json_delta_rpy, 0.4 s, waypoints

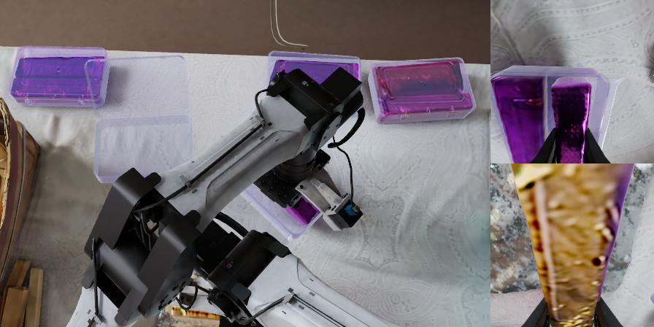R 166 -27 59, 0 0 -100, 100 -8 0, 39. L 341 -78 54, -8 0 -100, -76 64 7, 26. Camera 61 -27 816, 40 2 -92, 5 -100 0

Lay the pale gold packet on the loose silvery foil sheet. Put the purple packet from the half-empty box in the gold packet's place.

{"right": {"position": {"x": 1.4, "y": 2.2, "z": -20.1}, "rotation": {"roll": -0.3, "pitch": 0.1, "yaw": -0.1}, "grip": 0.00}, "left": {"position": {"x": 2.9, "y": -1.1, "z": 5.3}, "rotation": {"roll": -0.6, "pitch": -2.6, "yaw": -0.5}, "grip": 0.00}}
